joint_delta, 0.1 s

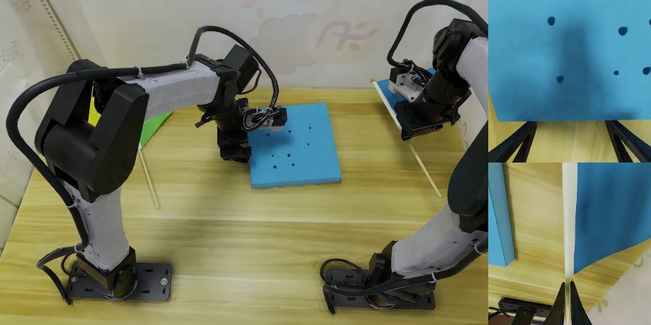R joints -14 98 74 -67 1 -31, 294 -322 97, 0 0 -100, 31 -95 0, 5. L joints -31 112 74 -43 12 53, 312 21 25, 2 -26 -97, -100 -8 0, 91. Camera -78 -5 715, 44 3 -90, 3 -100 -1

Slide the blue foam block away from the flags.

R500500500500500500495 L451546559485478431501
